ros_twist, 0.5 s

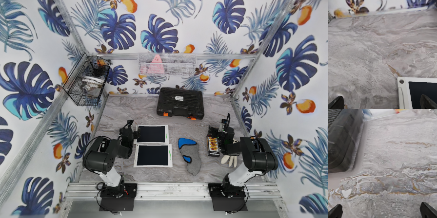R 390 -330 55, 88 -2 -47, -10 -99 -13, 91. L 382 288 62, 91 10 -41, 6 -99 -11, 91. Camera -104 64 905, 62 -1 -79, 0 -100 1

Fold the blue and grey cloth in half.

right_twist: {linear: {x: 0.000, y: 0.000, z: 0.000}, angular: {x: 0.00, y: 0.00, z: 0.00}}
right_gripper: {position: 0.091}
left_twist: {linear: {x: -0.046, y: -0.078, z: 0.042}, angular: {x: 0.23, y: -0.01, z: -0.31}}
left_gripper: {position: 0.036}
